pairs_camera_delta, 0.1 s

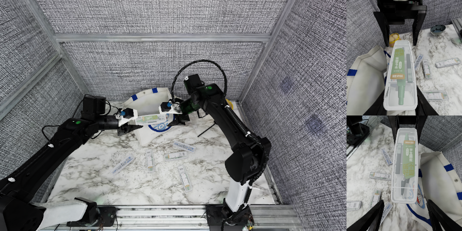R -24 8 655, -76 39 53, -24 -91 33, 74. L -152 29 630, 83 1 55, 21 92 -33, 39. Camera 795, 0 -64 -77

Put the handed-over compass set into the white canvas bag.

R: position x=+66 y=+6 z=+17 rotation rx=-6.6 ry=+12.2 rz=+4.7 grip=+1 | L: position x=-52 y=-30 z=+16 rotation rx=-10.4 ry=-7.9 rz=-13.5 grip=-39
